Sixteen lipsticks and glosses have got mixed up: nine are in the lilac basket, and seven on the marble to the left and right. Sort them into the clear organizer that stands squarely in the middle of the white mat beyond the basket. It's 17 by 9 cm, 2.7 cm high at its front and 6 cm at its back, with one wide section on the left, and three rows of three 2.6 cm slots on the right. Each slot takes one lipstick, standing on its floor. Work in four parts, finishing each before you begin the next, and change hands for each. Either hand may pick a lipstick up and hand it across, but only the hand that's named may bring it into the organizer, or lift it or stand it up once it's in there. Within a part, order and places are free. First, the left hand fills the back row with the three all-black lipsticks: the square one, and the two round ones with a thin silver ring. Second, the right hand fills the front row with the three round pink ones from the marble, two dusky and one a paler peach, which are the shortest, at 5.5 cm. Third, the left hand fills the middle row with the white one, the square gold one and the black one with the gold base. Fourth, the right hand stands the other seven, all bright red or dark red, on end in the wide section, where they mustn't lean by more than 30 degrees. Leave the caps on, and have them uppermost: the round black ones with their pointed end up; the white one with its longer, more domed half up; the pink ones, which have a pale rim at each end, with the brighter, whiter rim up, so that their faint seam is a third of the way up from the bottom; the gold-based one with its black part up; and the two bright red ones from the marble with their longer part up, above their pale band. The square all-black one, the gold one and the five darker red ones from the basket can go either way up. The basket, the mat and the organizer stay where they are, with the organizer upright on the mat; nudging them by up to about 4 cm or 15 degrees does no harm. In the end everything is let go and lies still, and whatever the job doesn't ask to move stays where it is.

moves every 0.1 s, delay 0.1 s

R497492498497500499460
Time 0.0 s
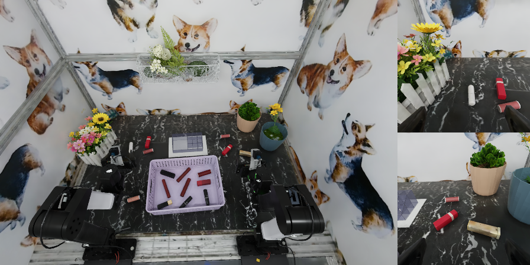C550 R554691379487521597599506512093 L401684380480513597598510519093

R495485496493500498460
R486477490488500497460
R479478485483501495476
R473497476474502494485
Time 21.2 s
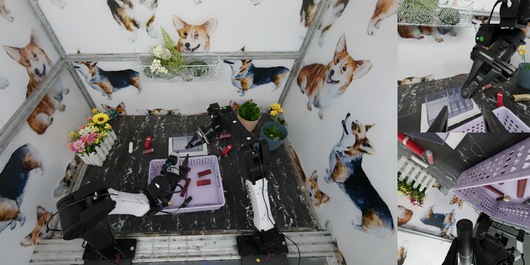C550 R485677383420555475553545428017 L478666366533492594594500467041

R495489500499499507490 L504498503
R496489500499499507490 L504498503
R496491500500499506490 L503498503
R497494499500499504490 L502497502
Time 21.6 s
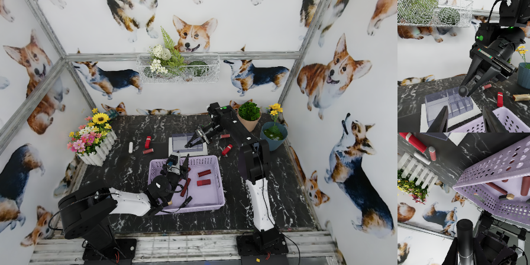C550 R484675383418552475552546428017 L479666367533492594594500467041

R498497500 L501498501
hold
hold
hold
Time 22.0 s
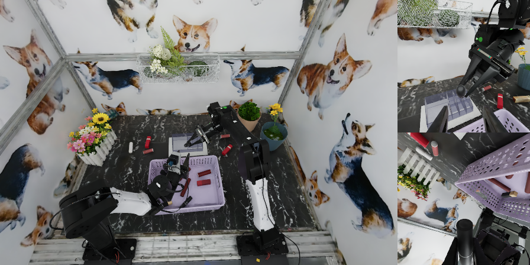C550 R484674383417549474550547428017 L480665367533491594594501467041

hold
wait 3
L499500504
L499501508500499500500
L500502512
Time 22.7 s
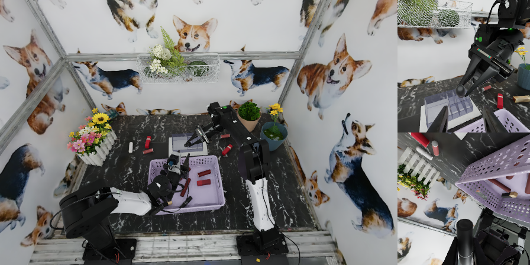C550 R484674383417549474550548428017 L480665367533491594594501467041

L499503516
L499501517
L501499516501499500500
L502499510
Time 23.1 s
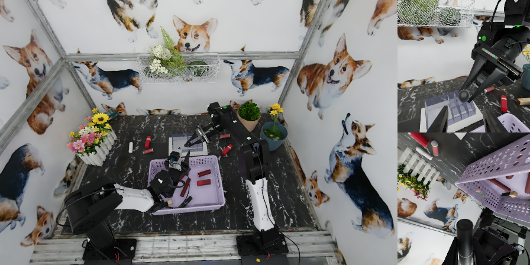C550 R484674383417549474551548428017 L480666372532491594595501468041

L502501508
L501500508
L500499508
L501499508
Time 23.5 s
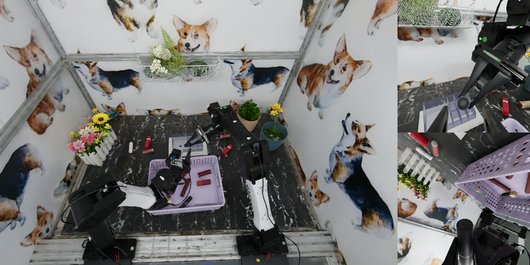C550 R484674383417549474551548428017 L481666374531491594595501468041

L501501507
L501502507
L500503507
L500503505
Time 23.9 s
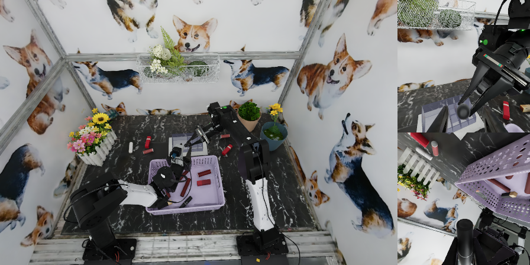C550 R484674383417550474551548428017 L481665376531489594595500468041

L500504505
L499504503
L499504503
L498504502
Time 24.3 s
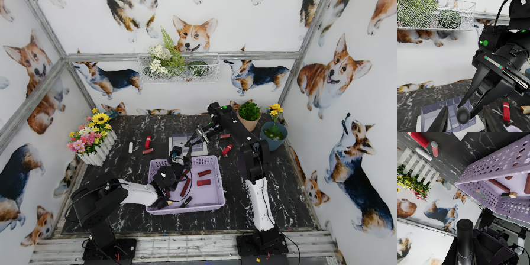C550 R484674383417550474551547428017 L482664377532489594595500468041

L498505502
L499504502
L499503501
L500502500
hold
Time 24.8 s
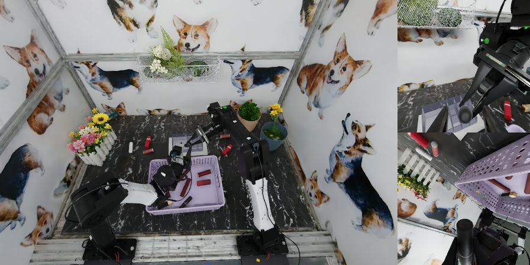C550 R484674383417550474551547428017 L481665377532490594595501468041

hold
L500500500500500499469
L500500500500500499469
L500500500500500499484
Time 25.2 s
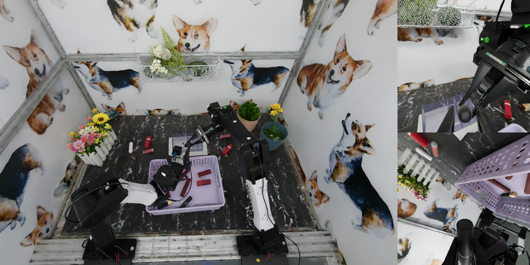C550 R484674383417550474551547428017 L481666377532491594595502468021

L500500500500500500494
L500499500500500500494
L500499500500500500494
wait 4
R500500500500500500519
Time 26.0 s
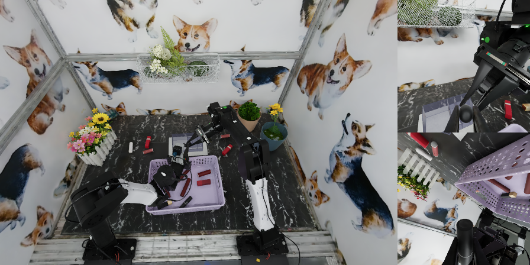C550 R484674383417550474551547428017 L481666377531491595595502469016

R500500500500500500519
R500500500500500500514
hold
L500498500
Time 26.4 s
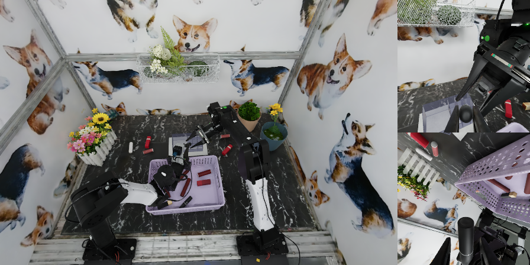C550 R484674383417550474551547428034 L481666378531492595595502469016

L500498499
L500498500
L500498500
R502498500 L500498500
R504496500 L500498500
R511493502 L500498500
R517491504 L500498500
R527490495500500495495 L500498500
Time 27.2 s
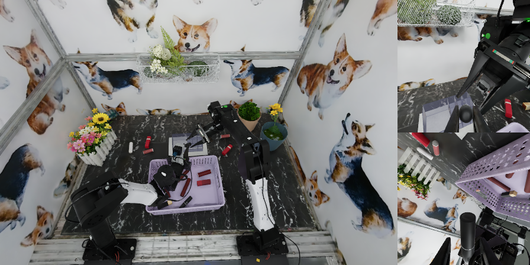C550 R485672384417550475551548428034 L481666378532492595595502469016

R534489483500500491495 L500498500
R526491480500499491500
R524487469503499488500
R523484461506499486500
